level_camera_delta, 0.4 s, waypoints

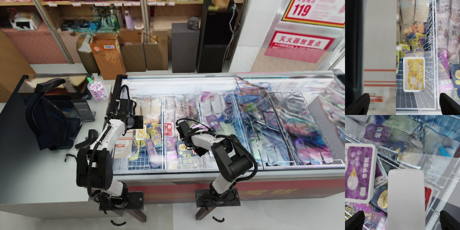R 155 950 468, 39 84 38, 53 13 -84, 93. L -218 861 541, -2 87 50, 100 0 4, 88. Camera 991, 0 82 57, 100 0 0

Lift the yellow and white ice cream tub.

R499529498497498501501 L500500500500500500501
